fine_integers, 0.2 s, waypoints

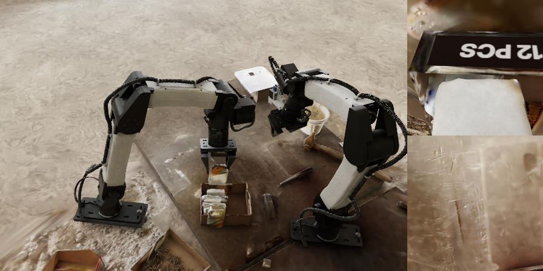R 268 -185 152, 22 11 -97, 46 -89 0, 57. L 105 7 124, -32 -3 -95, 15 -99 -2, 52. Camera -579 -34 919, 72 9 -69, 12 -99 0
26753,-18520,15196,-29756,-7231,-3802,5696,10470,693,12420,30849,2439,-5105,5180

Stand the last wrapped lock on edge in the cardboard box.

26753,-18520,15196,-29756,-7231,-3802,5698,9446,1151,10180,30651,1953,-6294,2960
